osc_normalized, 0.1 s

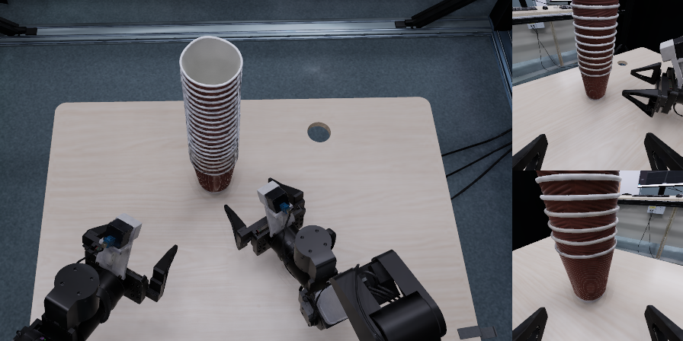R 460 -69 80, 82 55 -12, 56 -83 -2, 95. L 352 104 160, 82 -48 -30, -51 -86 0, 94. Camera -10 -19 1091, 46 -5 -89, -3 -100 4

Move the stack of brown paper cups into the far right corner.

[0.000, 0.003, 0.000, -0.001, -0.003, 0.003, -1.00, 0.000, 0.000, 0.000, 0.000, 0.000, 0.000, -0.99]
